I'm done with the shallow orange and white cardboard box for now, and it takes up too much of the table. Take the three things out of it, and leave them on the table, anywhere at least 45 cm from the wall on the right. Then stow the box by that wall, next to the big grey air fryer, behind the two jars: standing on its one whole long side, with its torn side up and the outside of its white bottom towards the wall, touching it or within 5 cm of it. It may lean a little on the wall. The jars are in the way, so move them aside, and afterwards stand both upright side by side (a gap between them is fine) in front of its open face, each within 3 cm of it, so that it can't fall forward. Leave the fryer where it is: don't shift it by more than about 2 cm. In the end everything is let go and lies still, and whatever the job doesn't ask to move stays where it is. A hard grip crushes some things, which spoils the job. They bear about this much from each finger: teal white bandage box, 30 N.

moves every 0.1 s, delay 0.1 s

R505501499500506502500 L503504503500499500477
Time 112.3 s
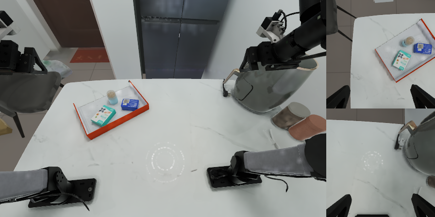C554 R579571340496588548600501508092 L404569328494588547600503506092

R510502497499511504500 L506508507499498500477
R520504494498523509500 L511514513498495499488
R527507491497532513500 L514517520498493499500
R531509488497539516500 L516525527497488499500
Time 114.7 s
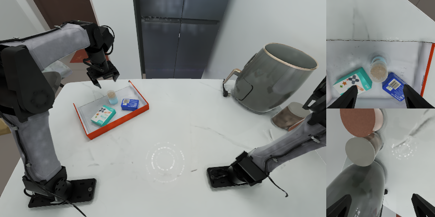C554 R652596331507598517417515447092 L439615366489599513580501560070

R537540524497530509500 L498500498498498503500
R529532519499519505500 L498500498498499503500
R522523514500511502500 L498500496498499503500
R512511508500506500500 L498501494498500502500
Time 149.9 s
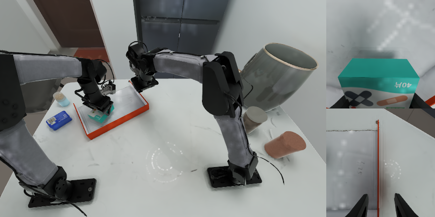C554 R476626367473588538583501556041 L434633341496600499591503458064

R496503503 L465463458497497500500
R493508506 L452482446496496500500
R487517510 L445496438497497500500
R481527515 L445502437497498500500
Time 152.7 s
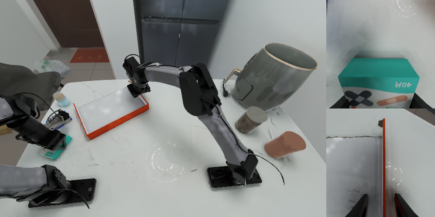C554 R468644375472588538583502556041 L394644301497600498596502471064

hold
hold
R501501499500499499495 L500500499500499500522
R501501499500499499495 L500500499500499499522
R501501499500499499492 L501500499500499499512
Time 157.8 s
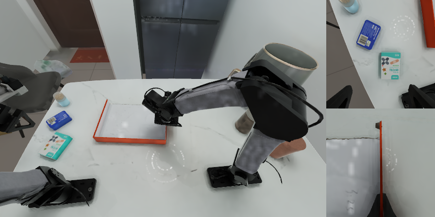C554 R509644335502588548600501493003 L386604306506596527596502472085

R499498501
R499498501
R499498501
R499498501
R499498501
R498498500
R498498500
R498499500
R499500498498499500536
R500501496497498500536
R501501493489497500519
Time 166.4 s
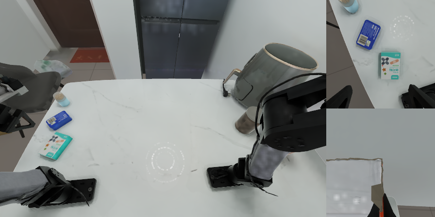C554 R674574258590542514512508401002 L386604306506596527596502472086

R512459497497505480498
R508457496497504482498
R506460497498503484498
R505463499498503485498
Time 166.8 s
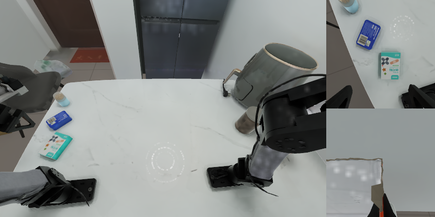C554 R676573257592538511510506401002 L386604306506596527596502472086

R505463499498503485498
R504465499498502486498
R503468499498501487498
R502474499498501489498
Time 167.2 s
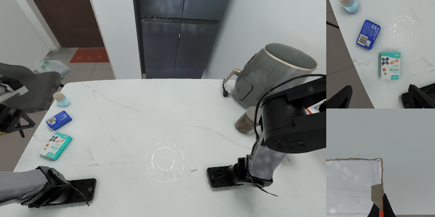C554 R677569257594533509508506400002 L386604306506596527596502472086

R502482499498500492498
R502490499498500496498
R502497500
hold
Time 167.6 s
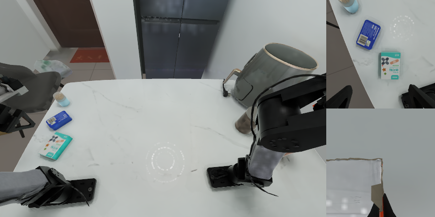C554 R678564257596526508508504400002 L386604306506596527596502472086

hold
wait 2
R503512503
R505523507
R509543512
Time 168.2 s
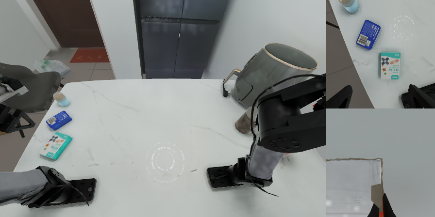C554 R678565258596525509509503400002 L386604306506596527596502472086

R512557514
R514560514
R517558512500503498498
R517552508500503497498
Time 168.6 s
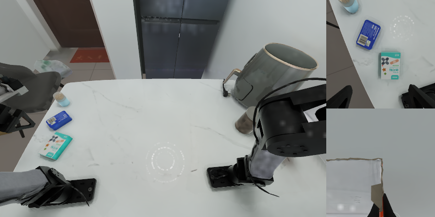C554 R680583265595529512511503401002 L386604306506596527596502472086

R515546505500504495498
R512534501500504494498
R509526500500503494498
R508517498500503494498
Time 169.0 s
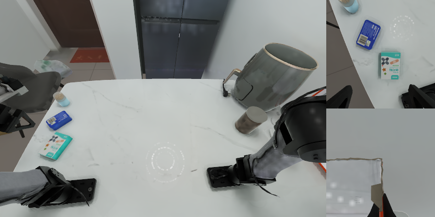C554 R684601268595530511510503401002 L386604306506596527596502472086

R506515498501502495498
R504514499501502497498
R502514499
R501511499
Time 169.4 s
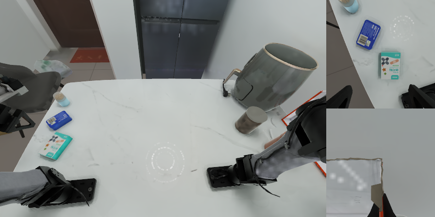C554 R685605268596526510509502400002 L386604306506596527596502472086

R500510498
R499510498
R499511499
R499512499
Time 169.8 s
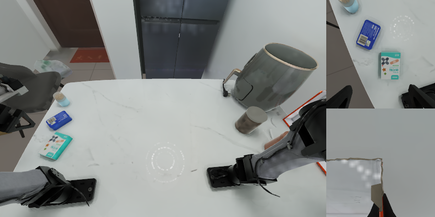C554 R686605268597524509509502400002 L386604306506596527596502472086

R498512499501501503498
R498511499
R498508499
R499507499
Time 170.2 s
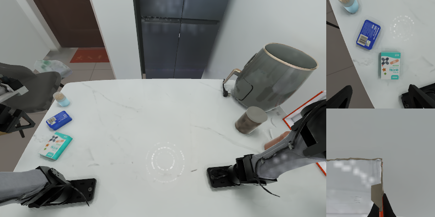C554 R686606268597524509508504400002 L386604306506596527596502472086

R499505499
R499504499
R499503500
R499503500
R499503499
R499503499
R499503500
R499503500
R499503500
R499503500
R499503500
R499503500
R499503500499500501540
R499503500499500501540
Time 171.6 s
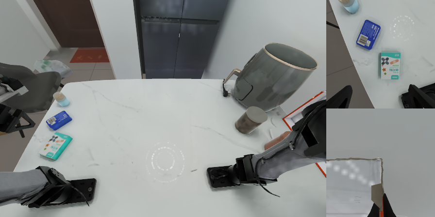C554 R686607268596525509508503400010 L386604306506596527596502472086

R500501500500500501540
R502498500502500500540
R502497500502500500540
R502496500502500499523
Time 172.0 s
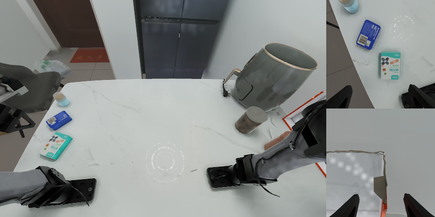C554 R685609268596527508508501400084 L386604306506596527596502472086

R502496500502500499507
R502495500
R502495501
R502495501
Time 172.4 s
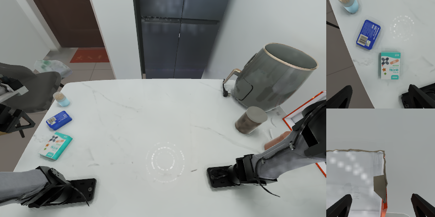C554 R685609268596527508508501400091 L386604306506596527596502472086

R502496501
R491492499
R479490498
R463486501
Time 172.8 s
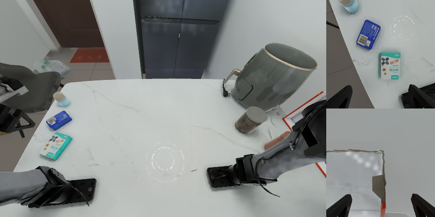C554 R685609268596527508508502400091 L386604306506596527596502472086

R450486503500498500500
R446492510500495505500
R447500516499493511500
R452510521498491515500
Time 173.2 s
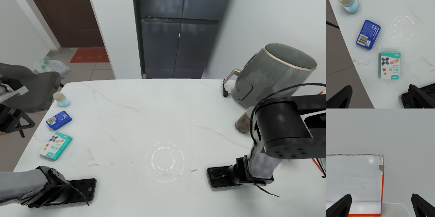C554 R672599268597522508507502400091 L386604306506596527596502472086

R455520524497490518500
R454525528496488521500
R451521531495486521500
R443518536494483523500
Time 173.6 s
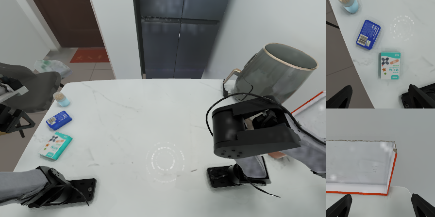C554 R659600273593535513513502401091 L386604306506596527596502472086

R435520540493482524500
R431530541493482526500
R430538536492483527500
R438539525491488524500
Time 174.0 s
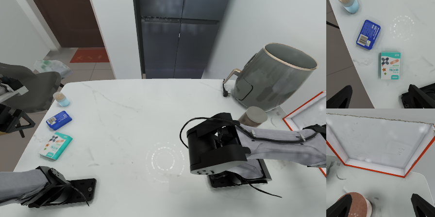C554 R641601288581551529532502405091 L386604306506596527596502472086

R447535516492493520500
R460527508493498514500
R470520502495501510500
R483514495496504506500
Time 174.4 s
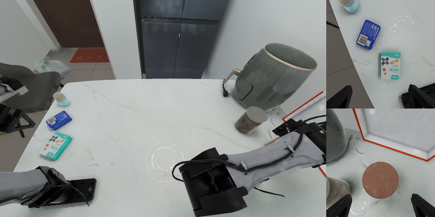C554 R625610297566566536545503411091 L386604306506596527596502472086

R491510492497505504500
R495507492498505502500
R497505493498503501500
R497504495
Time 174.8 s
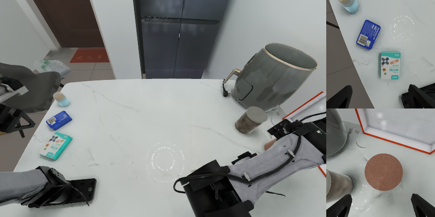C554 R622612297564569534543504410091 L386604306506596527596502472086

R497504495
R497504497
R498504497
R499505498
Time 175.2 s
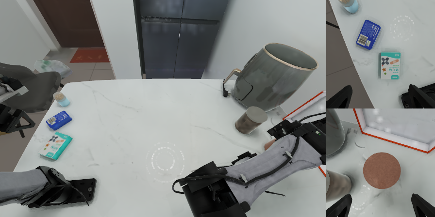C554 R622612296565569532542503409091 L386604306506596527596502472086

R499504499
R499504500
R499502501
hold
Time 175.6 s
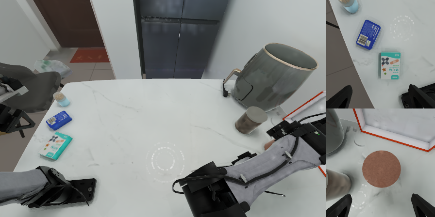C554 R621613295564570532542503409091 L386604306506596527596502472086

hold
hold
R504509502
R508518504
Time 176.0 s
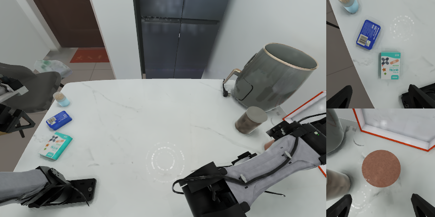C554 R621613295564570531542502409091 L386604306506596527596502472086

R514526507
R520523510502500497500
R526517513502500495500
R530512514503500494500
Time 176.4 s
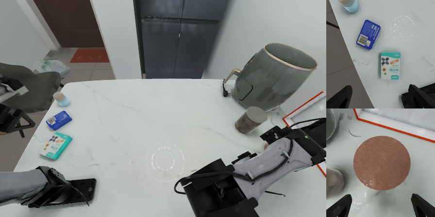C554 R622625296560574530542503409091 L386604306506596527596502472086

R532503515504500493500
R532498514504501492500
R529493513504501492500
R526492512504501492500
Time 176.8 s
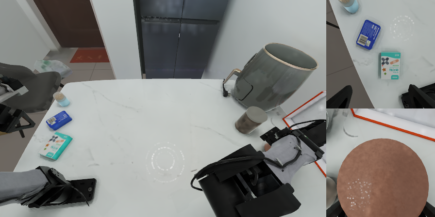C554 R628630298560575530542502409091 L386604306506596527596502472086

R522492510503500493500
R519493509503500494500
R514493507503500495500
R511493505503500496500
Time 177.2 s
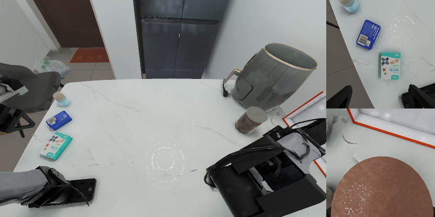C554 R632630300562573530542502409091 L386604306506596527596502472086

R509493504502500496500
R508494504502500497500
R508494504502500497500
R507495504502500497500
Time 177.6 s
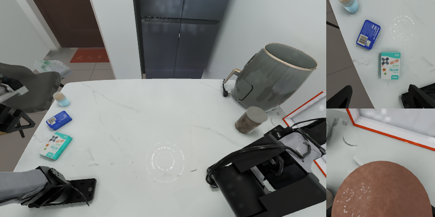C554 R633630301562572531542502409091 L386604306506596527596502472086

R506494503502500497500
R505495503
R503497502
R501498501
